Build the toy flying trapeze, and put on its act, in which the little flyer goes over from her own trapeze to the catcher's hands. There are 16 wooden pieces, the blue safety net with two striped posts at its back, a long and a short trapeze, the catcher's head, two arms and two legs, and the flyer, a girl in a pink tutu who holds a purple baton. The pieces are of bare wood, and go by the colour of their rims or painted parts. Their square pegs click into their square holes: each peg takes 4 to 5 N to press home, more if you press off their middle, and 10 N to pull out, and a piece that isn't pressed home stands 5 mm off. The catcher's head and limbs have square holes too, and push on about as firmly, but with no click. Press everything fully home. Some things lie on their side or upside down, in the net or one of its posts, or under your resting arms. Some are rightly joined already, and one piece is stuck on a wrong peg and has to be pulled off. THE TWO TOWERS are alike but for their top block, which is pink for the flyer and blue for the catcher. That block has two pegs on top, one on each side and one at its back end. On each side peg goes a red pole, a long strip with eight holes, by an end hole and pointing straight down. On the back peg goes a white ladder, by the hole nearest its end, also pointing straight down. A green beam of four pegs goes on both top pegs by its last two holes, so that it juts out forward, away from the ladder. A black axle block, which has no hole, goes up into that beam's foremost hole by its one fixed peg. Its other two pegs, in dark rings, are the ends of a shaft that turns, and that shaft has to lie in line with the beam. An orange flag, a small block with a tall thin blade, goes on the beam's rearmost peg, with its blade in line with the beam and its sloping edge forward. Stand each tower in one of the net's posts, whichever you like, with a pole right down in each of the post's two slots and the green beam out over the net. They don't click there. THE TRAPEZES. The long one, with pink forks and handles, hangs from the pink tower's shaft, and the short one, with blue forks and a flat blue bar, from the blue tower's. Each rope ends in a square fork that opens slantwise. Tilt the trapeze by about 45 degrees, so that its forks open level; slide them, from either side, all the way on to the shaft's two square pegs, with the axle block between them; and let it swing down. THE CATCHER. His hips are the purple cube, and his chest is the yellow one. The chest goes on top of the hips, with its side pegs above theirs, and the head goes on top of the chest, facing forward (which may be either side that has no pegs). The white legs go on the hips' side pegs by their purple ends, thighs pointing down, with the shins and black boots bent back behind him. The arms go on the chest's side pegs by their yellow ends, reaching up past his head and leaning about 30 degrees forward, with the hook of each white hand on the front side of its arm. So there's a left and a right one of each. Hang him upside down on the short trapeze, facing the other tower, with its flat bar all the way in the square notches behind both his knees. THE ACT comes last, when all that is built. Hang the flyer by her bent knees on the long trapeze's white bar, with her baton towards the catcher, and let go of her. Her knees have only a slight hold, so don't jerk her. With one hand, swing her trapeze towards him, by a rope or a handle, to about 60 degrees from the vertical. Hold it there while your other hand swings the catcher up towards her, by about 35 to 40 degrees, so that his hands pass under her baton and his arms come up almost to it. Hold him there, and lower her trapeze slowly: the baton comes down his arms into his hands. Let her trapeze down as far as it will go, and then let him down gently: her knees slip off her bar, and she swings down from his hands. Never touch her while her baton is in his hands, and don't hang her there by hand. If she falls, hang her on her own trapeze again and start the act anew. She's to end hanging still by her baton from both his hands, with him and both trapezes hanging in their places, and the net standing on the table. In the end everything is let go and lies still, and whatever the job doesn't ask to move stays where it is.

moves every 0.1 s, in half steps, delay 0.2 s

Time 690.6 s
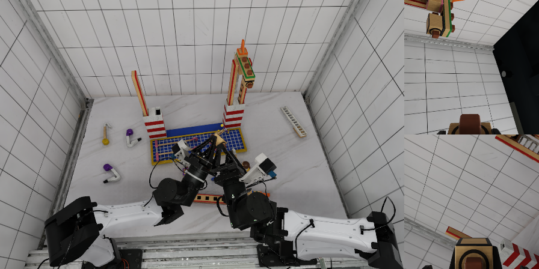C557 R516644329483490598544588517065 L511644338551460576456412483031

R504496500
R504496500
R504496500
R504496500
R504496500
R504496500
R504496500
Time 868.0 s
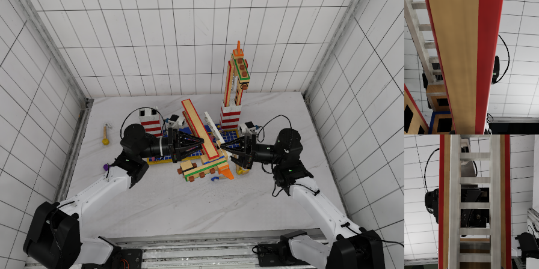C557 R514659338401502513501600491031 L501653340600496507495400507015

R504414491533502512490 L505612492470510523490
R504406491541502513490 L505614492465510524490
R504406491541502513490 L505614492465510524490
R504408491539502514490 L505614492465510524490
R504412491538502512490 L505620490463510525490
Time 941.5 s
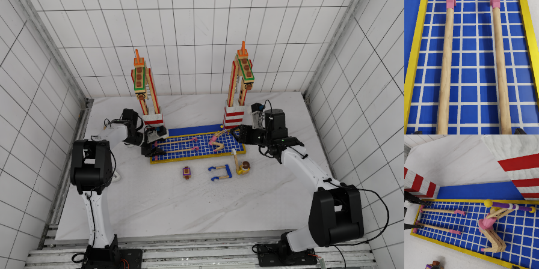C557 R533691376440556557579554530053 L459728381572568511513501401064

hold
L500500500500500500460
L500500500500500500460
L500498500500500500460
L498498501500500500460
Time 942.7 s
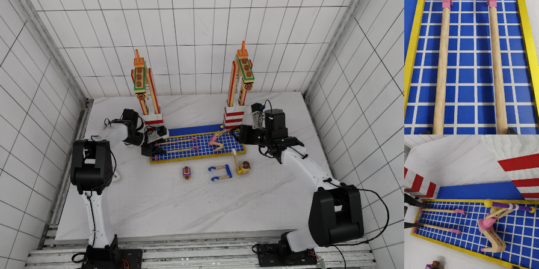C557 R533691376440556557579554530053 L459727380572569508513498401053

L494398452512502500490
L492398437512502500490
L492402432513502502490
L494428452510502501490
L494430452514504503490
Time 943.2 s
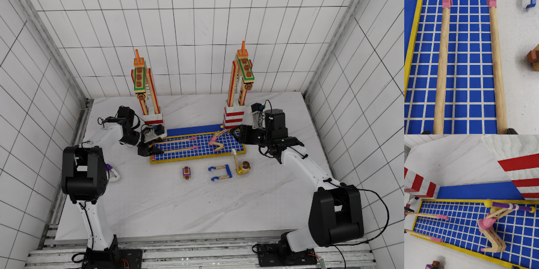C557 R533691376440556557579554530053 L459714371572569510513501401053

L495432447515506505490
L498424431517506508490
L500426446518506506490
L500426446523508507490
L498434440522508510490
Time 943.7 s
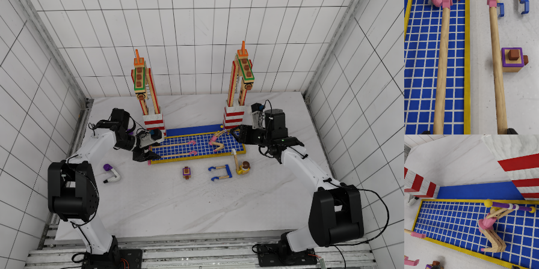C557 R533691376440556557579554530053 L458703361569571513512506401053

L497434427523510511490
L501440443521508508490
L498440443525508510490
L497444438528510516490
L497444429532510518490
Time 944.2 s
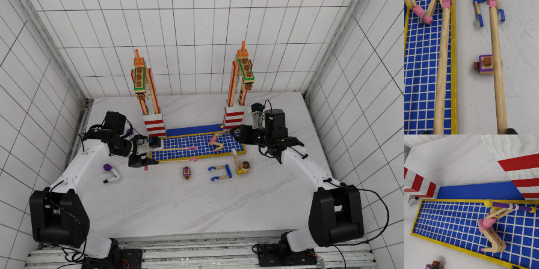C557 R533691376440556557579554530053 L459694351566572518507518402053

L496434425540512520490
L492436425545510524490
L490444434549510526490
L487450445550508528490
L484456463550506528490
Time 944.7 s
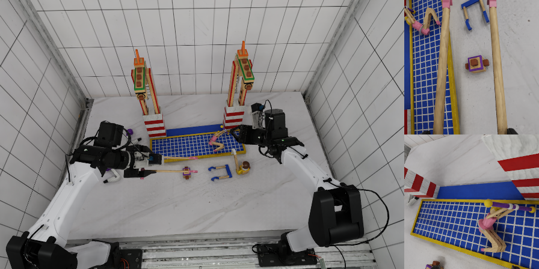C557 R533691376440556557579554530053 L460682334558575532495543410053

L483458475552504527490
L485458491556500527490
L486454504560500525490
R498500497495502503500 L492448521563496522490
R498500492490504504500 L495442534564494520490
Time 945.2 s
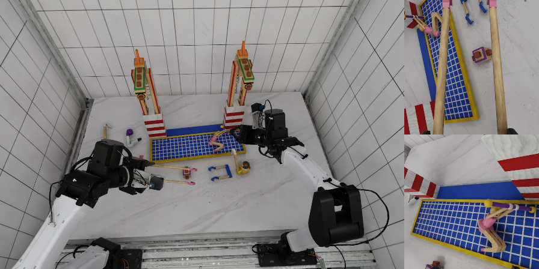C557 R533691376440556557579554530053 L460678327549572549481564425053

R491502485477508509500 L505440544566492516490
R486502478465510512500 L510434550569490514490
R482498474457514514500 L523432556572486510490
R480498470451516516500 L531428563574484506490
R476508465444518516500 L547434562574482502490
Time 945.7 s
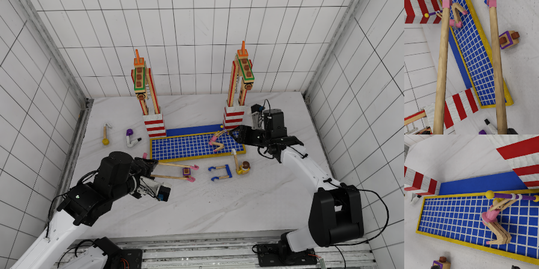C557 R531690374439560552577562518053 L465675331541560569469580449053

R476514461440520513500 L556440562574478499490
R477516462442520512495 L560456548570476495490
R483516464445520510495 L556464534566474490490
R487516468450518507500 L546462526561474484490
R487512471454518505500 L531468512556474480490
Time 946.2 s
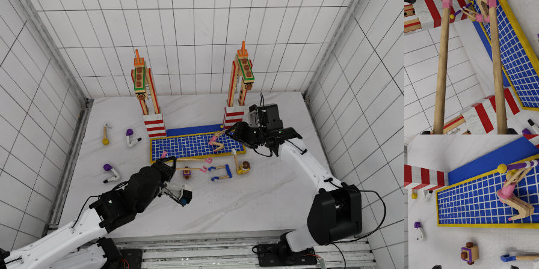C557 R526688369439568541572569492049 L479682335535540584460588475053

R484510470456516505500 L519476500550476479490
R484508470456516505500 L512486488546476479490
R490510476464514503500 L504470495538480477490
R488506472460516503500 L492474491533480477490
R483502464453518503500 L482480483532482476490
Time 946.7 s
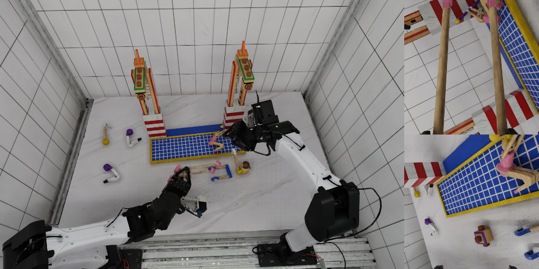C557 R523687365439573532568569473049 L486693331531525592456589490053

R484502470459514502500 L482480485526484477490
R483498464456518501495 L482478490521486480490
R480498456449520501495 L483460499519486477490
R475492447443524499500 L485458502514488477490
R475488443441526499500 L488462503510490482490
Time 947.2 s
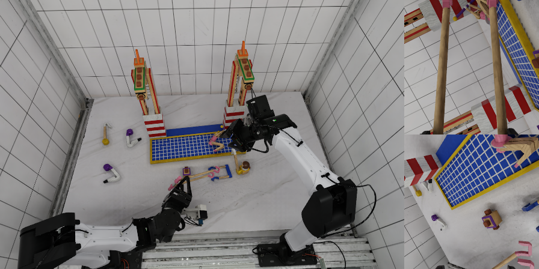C557 R519683360440577522562562452045 L484697328527514595459591498053

R475488436437528496500 L491462505508492483490
R476488430434528496500 L493464504507494484490
R476494426433528494500 L493466504508494486490
R477502425436526492500 L493468504508494486490
R484508435447520490500 L493468504508494486490
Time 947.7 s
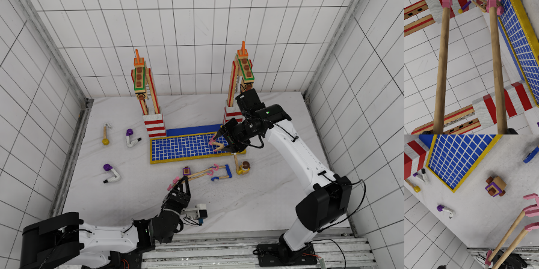C557 R512677351441581507553545428045 L484696328526512596461592499053

R487518445456516489500 L493470504506494487490
R489526455463514490500 L493472504505494490490
R490528461469512491500 L493472504505494490490
R492530467471508492500 L493472504505494490490
R494532471473508491500 L493472504505494490490
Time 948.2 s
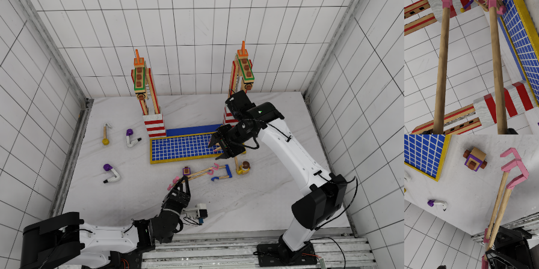C557 R508677343443582497548530417045 L484696328526511596462592499053

R499532475476506491500 L495472503505496490490
R500534477479504492500 L495472503505496490490
R501538478480502491500 L495472503504496488490
R498540478482502490500 L495472503504496488490
R497536480483500492500 L495472503504496488490
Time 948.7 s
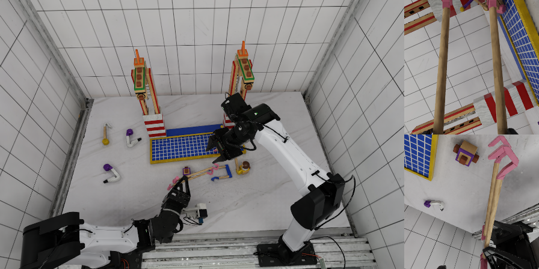C557 R507679341444583494546525415045 L483696328526511596461592499053

R499530487487502494500 L495472503504496488490
R502526492489502493500 L495472503504496488490
R504524491490502495500 L495472503504496488490
R504522491490500495500 L497474502505496490490
R504520491490500495500 L498482501504498491490
